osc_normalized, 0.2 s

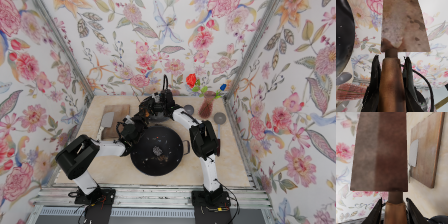R 445 86 220, 15 96 -25, 3 -26 -97, 39. L 410 66 224, 97 -24 10, -3 28 96, 33. Camera -124 -72 875, 64 0 -77, 1 -100 1

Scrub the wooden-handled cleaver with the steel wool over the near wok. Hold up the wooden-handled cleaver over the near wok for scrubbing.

[0.000, 0.003, 0.000, -0.001, -0.001, 0.006, 1.00, 0.001, -0.010, -0.010, 0.007, 0.008, 0.010, 1.00]
